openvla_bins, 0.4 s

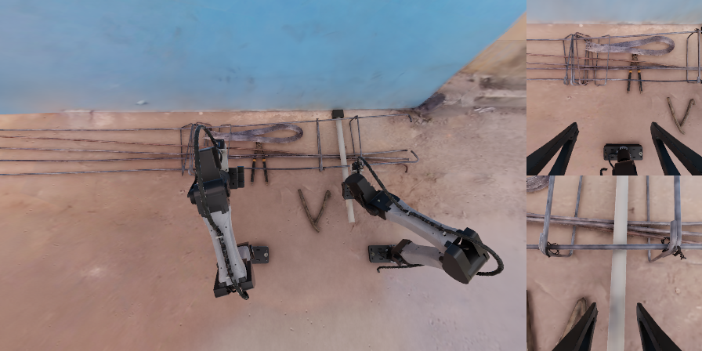R 365 36 1013, -2 -29 96, 100 -7 -1, 51. L -126 -8 783, -1 -21 98, 100 -1 0, 93. Camera 1076, 0 -25 -97

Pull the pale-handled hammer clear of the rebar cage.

129 128 128 128 129 128 142 128 128 128 128 128 128 255
